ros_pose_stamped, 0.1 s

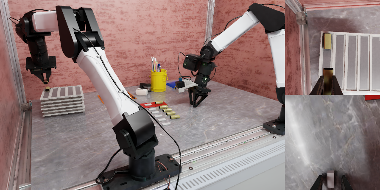R 316 -122 16, 6 24 -97, 97 -24 0, 31. L 525 481 154, 49 -5 -87, -10 -99 0, 15. Camera -370 485 360, 85 -42 -32, -44 -90 0
right_pose: {position: {x: 0.3162, y: -0.1224, z: 0.0164}, orientation: {x: -0.782, y: -0.611, z: -0.099, w: 0.078}}
right_gripper: {position: 0.0313}
left_pose: {position: {x: 0.5255, y: 0.4809, z: 0.1542}, orientation: {x: 0.966, y: -0.050, z: 0.254, w: 0.014}}
left_gripper: {position: 0.0152}

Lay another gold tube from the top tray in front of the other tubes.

right_pose: {position: {x: 0.3161, y: -0.1223, z: 0.0164}, orientation: {x: -0.782, y: -0.611, z: -0.099, w: 0.078}}
right_gripper: {position: 0.0314}
left_pose: {position: {x: 0.5121, y: 0.4585, z: 0.1704}, orientation: {x: 0.962, y: -0.095, z: 0.254, w: 0.026}}
left_gripper: {position: 0.0091}
